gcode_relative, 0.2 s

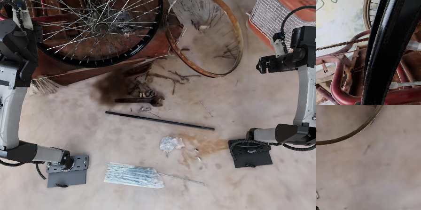R 266 -492 308, 46 0 -89, 2 -100 1, 93. L 409 410 536, 96 27 -4, 23 -88 -42, 14. Camera -176 3 1029, 40 -2 -92, -10 -100 -2

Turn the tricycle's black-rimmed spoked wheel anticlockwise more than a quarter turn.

T2 G91 G1 X-0.2 Y0.3 Z-0.3 A0.1 B0.1 C-0.1 S0.0
